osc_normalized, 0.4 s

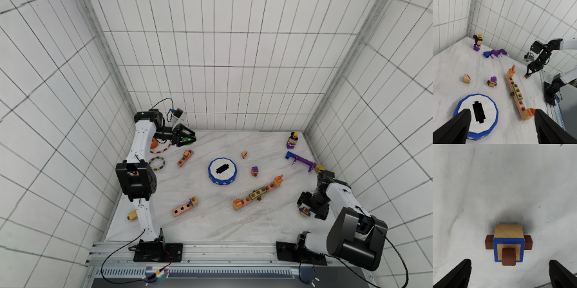R 172 -378 53, -1 1 -100, -61 -79 0, 78. L 399 164 324, 7 -97 -25, -91 -17 39, 62. Camera -129 61 893, 65 0 -76, 0 -100 0

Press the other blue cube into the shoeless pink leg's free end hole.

[-0.004, 0.000, -0.087, 0.000, 0.000, 0.000, -0.68, 0.000, 0.000, 0.000, 0.000, 0.000, 0.000, -0.37]
